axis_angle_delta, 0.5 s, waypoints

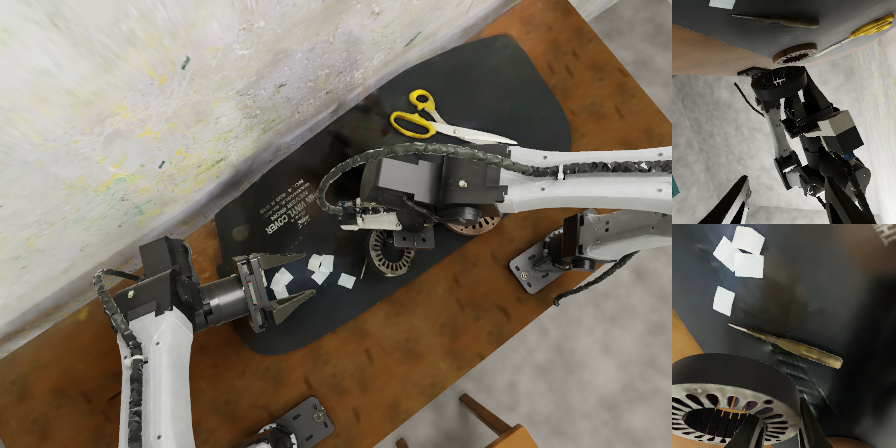R 196 -50 82, 2 27 -96, 84 -53 -13, 24. L 207 112 166, -22 -93 -28, 92 -30 25, 54. Camera 153 88 764, 15 -10 -98, -54 -84 0

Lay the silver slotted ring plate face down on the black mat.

right position: 3.3 5.8 4.6; rotation: 0.95 -0.30 -0.07 34.7; gripper: 0.0
left position: 0.0 0.0 -0.1; rotation: 0.16 0.99 0.00 0.2; gripper: 5.3
